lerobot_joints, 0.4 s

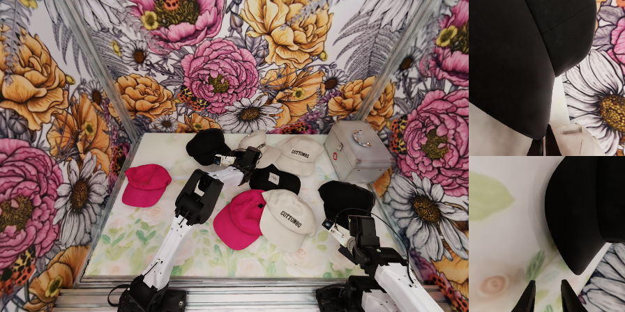R joints -3 43 13 -32 20 -53, 177 -370 36, 43 -37 -82, 58 -59 56, 27. L joints -34 149 109 3 -49 -100, 583 59 41, 86 33 -40, 47 -18 86, 4. Camera -61 58 795, 64 -1 -76, -1 -100 0
{"right_j1.pos": -2.5, "right_j2.pos": 42.9, "right_j3.pos": 12.9, "right_j4.pos": -31.5, "right_j5.pos": 20.3, "right_j6.pos": -53.3, "right_grip.pos": 29, "left_j1.pos": -34.0, "left_j2.pos": 149.2, "left_j3.pos": 109.2, "left_j4.pos": 2.6, "left_j5.pos": -48.7, "left_j6.pos": -100.2, "left_grip.pos": 5}

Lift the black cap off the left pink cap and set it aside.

{"right_j1.pos": -2.5, "right_j2.pos": 42.9, "right_j3.pos": 12.9, "right_j4.pos": -31.5, "right_j5.pos": 20.3, "right_j6.pos": -53.3, "right_grip.pos": 30, "left_j1.pos": -33.0, "left_j2.pos": 150.0, "left_j3.pos": 114.6, "left_j4.pos": -10.8, "left_j5.pos": -43.0, "left_j6.pos": -105.6, "left_grip.pos": 29}
